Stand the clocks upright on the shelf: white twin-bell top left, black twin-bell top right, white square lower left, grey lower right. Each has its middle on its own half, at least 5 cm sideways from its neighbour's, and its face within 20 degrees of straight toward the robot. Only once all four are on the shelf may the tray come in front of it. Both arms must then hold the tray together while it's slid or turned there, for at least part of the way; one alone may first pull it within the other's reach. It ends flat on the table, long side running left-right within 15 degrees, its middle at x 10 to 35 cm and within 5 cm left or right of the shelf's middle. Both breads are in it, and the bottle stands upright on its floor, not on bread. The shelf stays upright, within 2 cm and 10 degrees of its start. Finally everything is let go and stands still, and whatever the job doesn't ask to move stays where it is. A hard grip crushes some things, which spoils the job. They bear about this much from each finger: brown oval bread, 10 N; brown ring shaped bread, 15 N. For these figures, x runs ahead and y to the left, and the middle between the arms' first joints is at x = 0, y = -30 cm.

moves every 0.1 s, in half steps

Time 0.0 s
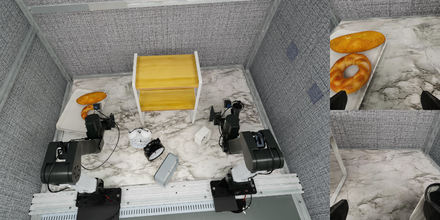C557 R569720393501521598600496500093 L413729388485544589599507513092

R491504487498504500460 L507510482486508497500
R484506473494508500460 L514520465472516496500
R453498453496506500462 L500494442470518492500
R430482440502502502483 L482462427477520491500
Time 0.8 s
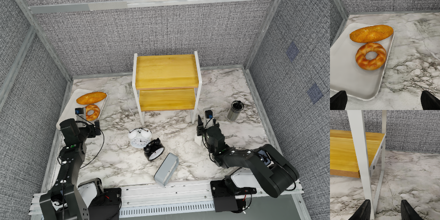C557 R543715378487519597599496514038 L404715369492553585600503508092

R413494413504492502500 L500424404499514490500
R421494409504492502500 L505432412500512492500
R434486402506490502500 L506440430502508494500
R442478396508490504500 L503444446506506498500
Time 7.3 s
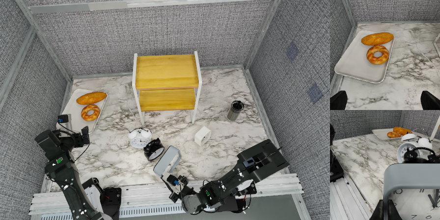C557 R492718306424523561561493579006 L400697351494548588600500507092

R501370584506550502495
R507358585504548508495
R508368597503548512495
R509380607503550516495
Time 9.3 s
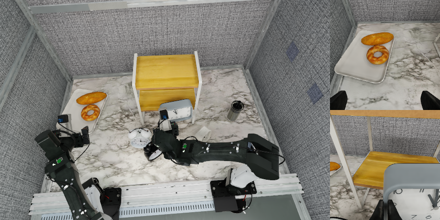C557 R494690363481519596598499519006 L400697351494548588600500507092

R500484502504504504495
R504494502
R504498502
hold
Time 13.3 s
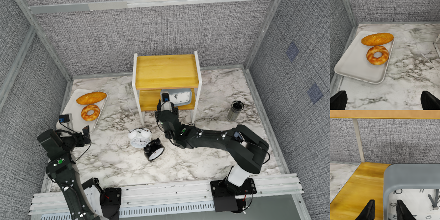C557 R495692385481516597598500519028 L403697352493547588600501508092

L588524507510508497500
R506504498 L598530502510514495500
R510506501498506498500 L592528498510514495500
R515500481498506500500 L570528496508512495500
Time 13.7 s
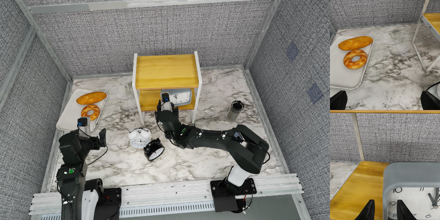C557 R495693385481517597598500519028 L419700352505542591600500494092

R518494461500508500500 L559526494506512496500
R512490431502504504505 L528516498504502498500
R500484406505498508505 L508508500
R481504387505490508500 L498504504
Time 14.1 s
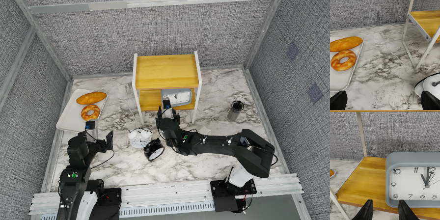C557 R495693374479517596598501521032 L427702351511540591599499488092

R471526382504488506500 L496504504
R465538378504484506500 L500504504
R468538376504484508500 L502506502
R472536376503482512500 L502506502
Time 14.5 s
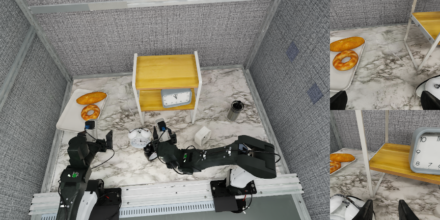C557 R488700353466517592594500535032 L426702351509540591600499490092

R472534376501480514500 L500504500
R473548380499480514500
R475562384495478512500
R482586401494480506500
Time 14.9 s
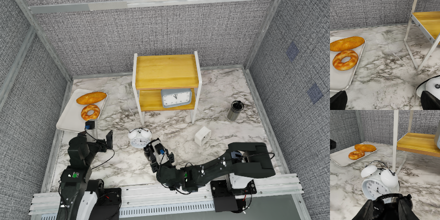C557 R483709332450517585587503550032 L426703351509539591600499490092

R489598413492480504500
R494598438494484502500
R495592452494486500500
R493576478496494500500
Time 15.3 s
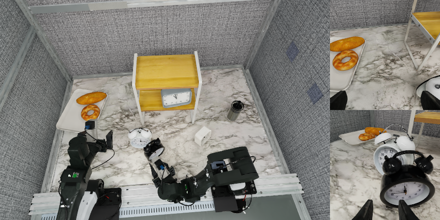C557 R482727322444522580582499558032 L426703351509539592600499490092

R490564493496496498500
R492538498
R494518498
R494502496
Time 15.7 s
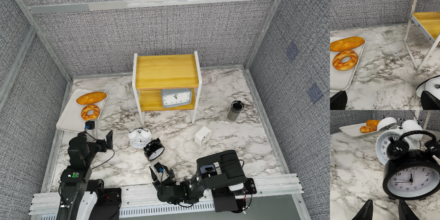C557 R482733322443524578581498559032 L426703351510539592599499490092

R496502498
R498504498
R498506498
R500506498
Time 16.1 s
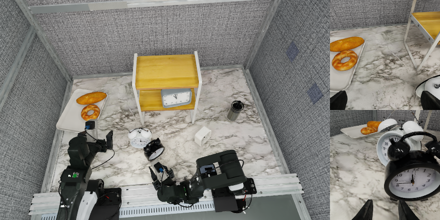C557 R481732321442524578580500559032 L427703351510539591599499490092

R500506498
hold
hold
hold
R485504513500498502500
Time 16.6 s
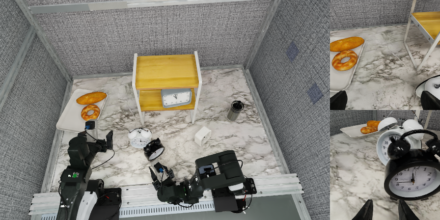C557 R481733321442524578580500560032 L427703351510539591599499490092

R470508526500496504500
R464514538500498502500
R459510542
R460502532502498504500
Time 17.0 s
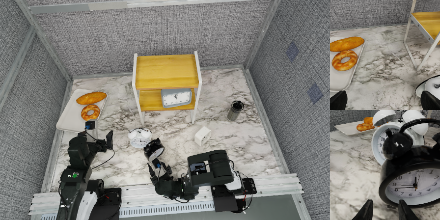C557 R478738328444525579581500558032 L427703351510539591599499490092

R466502526502498502500
R475498513
R482494505
R486490501
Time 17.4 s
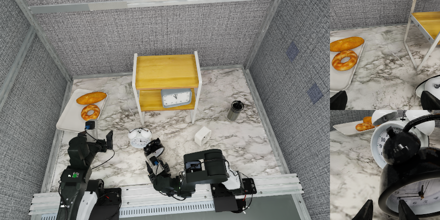C557 R476739330444525579581500558032 L427703351510539591599499490092

R488490501
R488492501
R490492501
R492492502
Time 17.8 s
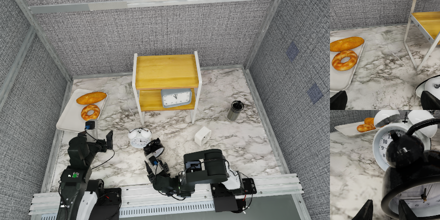C557 R475738330443524578581500559032 L427703351510539591599499490092

R496496500
hold
hold
hold
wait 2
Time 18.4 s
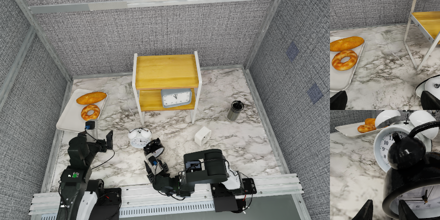C557 R475738330443524578581500559032 L427703351510539591599499490092

R500500500500500500467
R500500500500500500467
R500500500500500500486
R500500500500500500490
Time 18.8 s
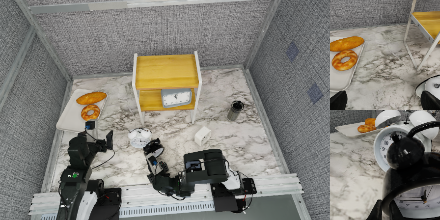C557 R475738330443524578581500559011 L427703351510539591599499490092

R500500500500500500490
R500500500500500500490
R512494503501504488490
R526488506501506476490
R538454502502510474490
R548420499503516480490
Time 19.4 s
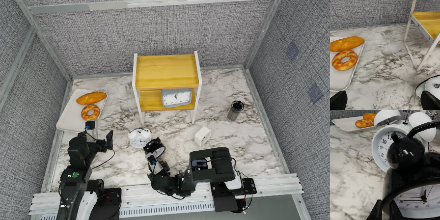C557 R477735330446529579581493559011 L427703351510539591599499490092

R553388489504520492490
R555378483506522496490
R551380485506522494490
R548384499506522492490
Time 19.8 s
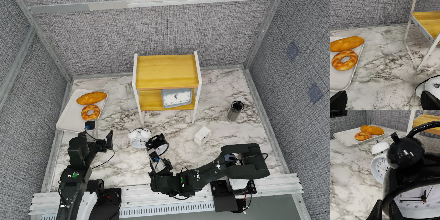C557 R480716327449529581584496554010 L427703351510539591599499490092

R542378531506524492490
R539368554508526493490
R537362580506526494490
R540358599506528494490
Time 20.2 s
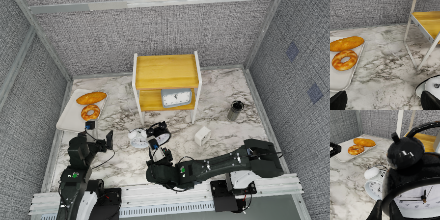C557 R482696335457528586589497545010 L427703351510539591599499490092

R546362599507526490490
R545366591505522486490
R551364577503518488490
R560360570501518490490
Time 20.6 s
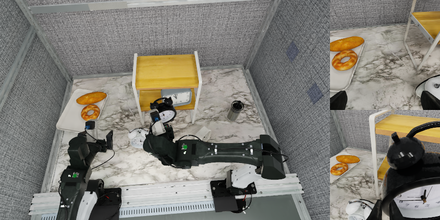C557 R486675351470527591595497532010 L427703351510539591599499490092

R566356564500516494490
R570354562502514498490
R571370577504516500490
R569386590504516500490
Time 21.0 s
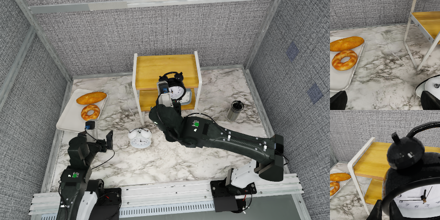C557 R496651364479525595598501522010 L427703351510539591599499490092

R559414610504518500490
R545438623504520500490
R529472614502516498490
R518490603504512500490
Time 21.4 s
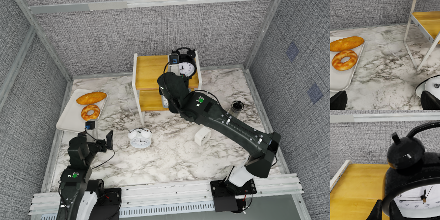C557 R504644385492524597600501508010 L427703351510539591599499490092

R512512569502506498490
R509520543502504498490
R505506516
R502498504
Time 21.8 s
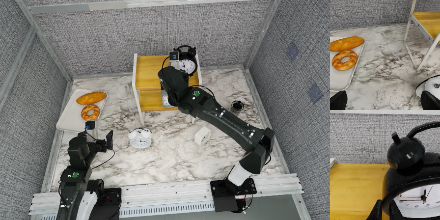C557 R506650393496527596600498505010 L427703351510539591599499490092

R500488500506500504490
R502482500508500506490
R502482500506500504490
R502486498506500504490
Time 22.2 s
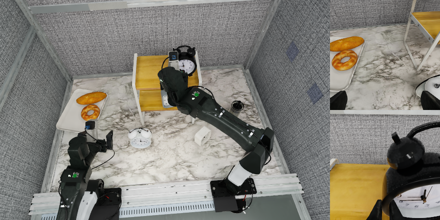C557 R505649393495526597600499505010 L427703351510539591599499490092

R504486498
R504488496
R506488496
R506490496
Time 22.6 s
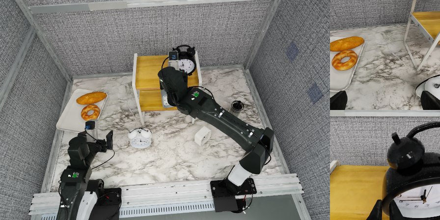C557 R505649394495525597600499505010 L427703351510539591599499490092

R506490494
R506492494
R506494496
hold
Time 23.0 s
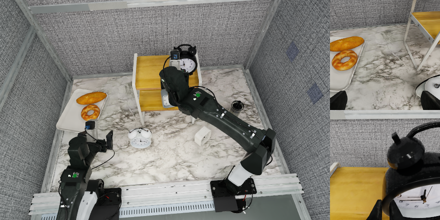C557 R506647393495524597600501505010 L427703351510539591599499490092

hold
R500506502
R500504502
R500504502
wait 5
R498516502
R498528504502502502490
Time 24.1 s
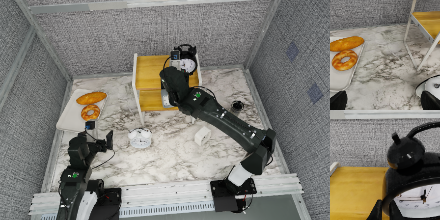C557 R506649393495524597600500505010 L427703351510539591599499490092

R498542502500500500490
R502540500
R504510496
R504502496
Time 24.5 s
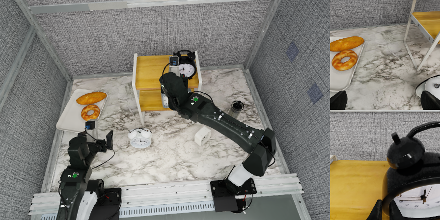C557 R506654393495524597600500505010 L427703351510539591599499490092

hold
hold
hold
hold
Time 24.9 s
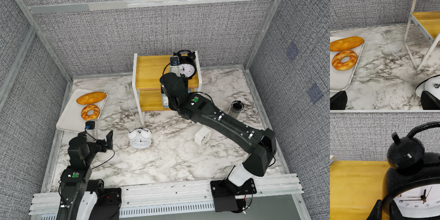C557 R506654393495523597600500505010 L427703351510539591599499490092

hold
R502504498
R502504498
hold
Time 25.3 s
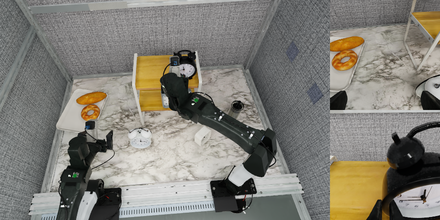C557 R506654393495523597600500505010 L427703351510539591599499490092

hold
hold
hold
R500504500498500498524 L515478517510504497483
R500504500498500498524 L528458534520506495483
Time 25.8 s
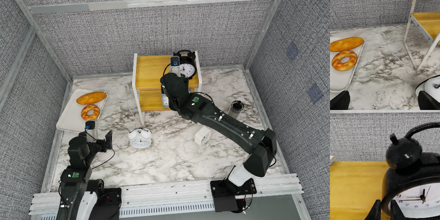C557 R506654393495523597600500505023 L428702352511538592599499489081

R500504500498500498520 L565448550525516491490
L593448558525522489500
R502508498496502496500 L617452555525526487500
R508514496494504494500 L627448550525526485500
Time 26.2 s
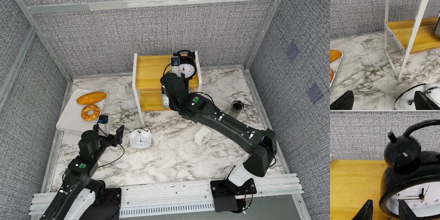C557 R506655393496524597600499505033 L445700358529533590596497471076

R505500476494502496500 L634444542527524484500
R501484458496500498500 L638442539527522482500
R507472446498492500500 L642434533527520480500
R514462439498486502500 L647424529530520476500
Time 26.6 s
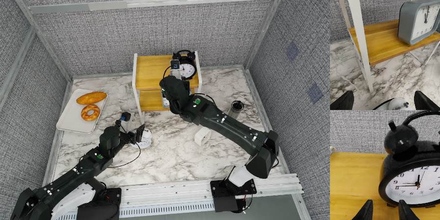C557 R508655388495527596600497506033 L469701362545530584588496454076

R551474447496482502500 L649424519530518472500
R577500453490478499500 L652424511532518468500
R604536464484476495500 L650440499530516468500
R620552475482476493500 L647452491528516466500
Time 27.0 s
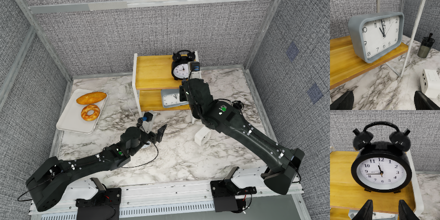C557 R524652381488529595599502512033 L494700361559520578580494441076

R617566479483476491500 L640472478526516466500
R608572477485474491500 L634488470524516463500
R596580474485474491500 L625518462520516469500
R592588472485474491500 L619540457516514473500
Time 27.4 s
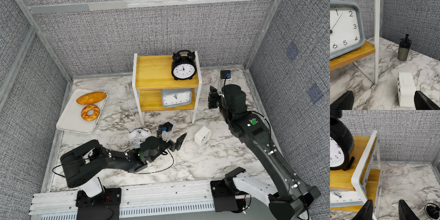C557 R551662377489536593599501511033 L516709354570512571572493431076

R584596469487476491500 L603552460513512477500
R578602469489476491500 L590556467511510481500
R574608466488480493500 L567546484509506485500
R576606469490484493500 L552540497507502488500
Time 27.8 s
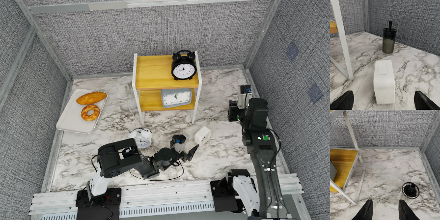C557 R572679371494543590600499507033 L530724349575509566566492425076

R568596470492486496500 L532514504507500488500
R558588473494488498500 L516498503505500490500
R541570478498490498500 L506490500504500492500
R533554482500492500500 L506488498504500494500
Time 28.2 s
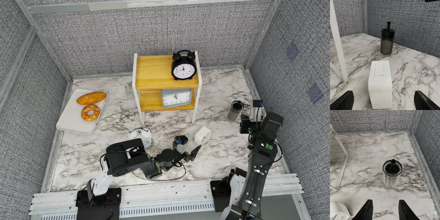C557 R587696364500550587600501500033 L533726349575506566566491425076

R510524495504488498500 L504494500
R496502504506486496500 L504496500
R487492509506484496500 L504498500
R487492511506488496500 L504502498
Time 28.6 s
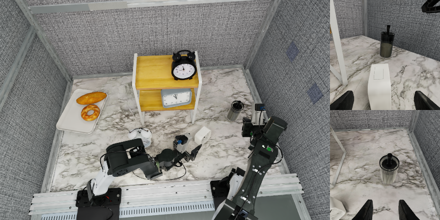C557 R589698363499550587600500501033 L533724349575504566566491425076

R489494509506490498500 L502506498
R491494509506490498500 L502506498
R492496507504492498500
R496498506
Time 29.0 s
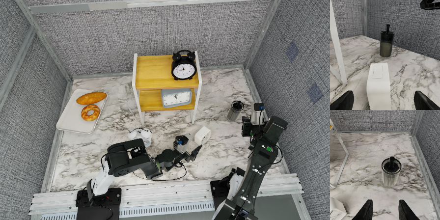C557 R588697364497547588600499504033 L533725349575504566566491425076

R498502504
R498504502
R498504500
hold
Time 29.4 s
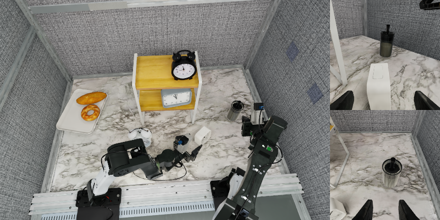C557 R587697364496547588600499505033 L533725349575504566566492425076

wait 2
L507512508500498498500
L517524517
L526546528500496498500
L530558536
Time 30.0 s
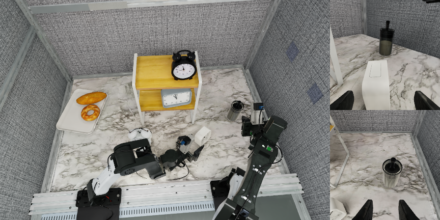C557 R587697364496547588600499505033 L537730351575504566566492425076

L528554536500496500500
L522544535
L512526533
L506520530
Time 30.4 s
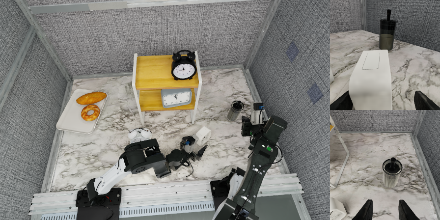C557 R587697364496547588600499505033 L542738355574504567567492426076

L501512520
L497506514
L495498510
L495498510
L495498510
L495498510
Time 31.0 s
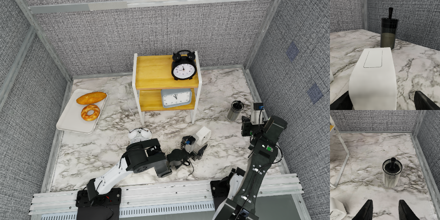C557 R587697364496547588600499505033 L543739356574504567567492427076

L496498508
L498500504
hold
hold
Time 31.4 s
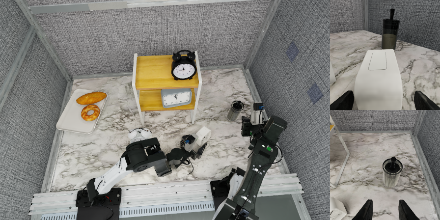C557 R587697364496547588600499505033 L542739357574504568568492427076

hold
L500502500498500500460
L498502500498498500460
L498502500498498500460
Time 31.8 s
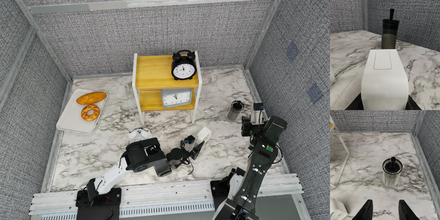C557 R587697364496547588600499505033 L542739357574504567567491427042

L500502500498498500475
L498502500498498500476
L498502500500498500476
L500492496498502506490
L502480494495504510490
L497444490493510512490
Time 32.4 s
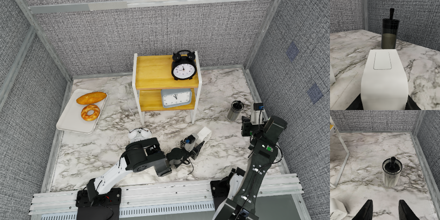C557 R587697364496547588600499505033 L542739357574506567567492426042

L489410487493516510490
L462376494496522504490
L442350502498526496490
L417350507498528494490
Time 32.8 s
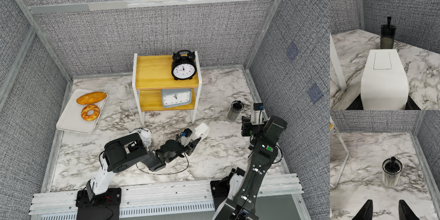C557 R587697364496547588600499505033 L534724357578512561562492422042

L410360502498532494490
L402376492498538496490
L395390484500540496490
L383406477500542496490
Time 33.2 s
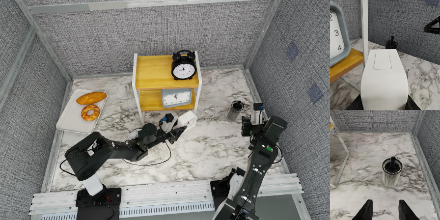C557 R587697364496547588600499505033 L516704361585510552553489416042

L375418472502542496490
L370436464504540496490
L364448458504538496490
L363464450504534496490
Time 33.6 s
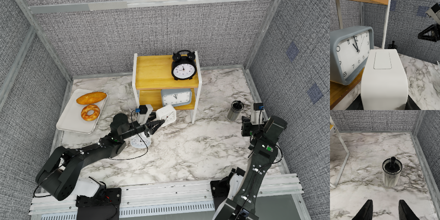C557 R587697364496547588600499505033 L491695363589507545545487412042

L361472445506532498490
L361480445508528498490
L361484445510524499490
L362492463510516501490
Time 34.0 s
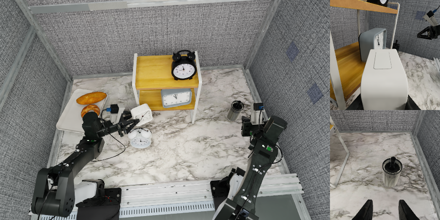C557 R587697364496547588600499505033 L464692362589505544545488411041

L365496480508510500490
L387494509510506501490
L406482534514506501490
L434480570514508501490
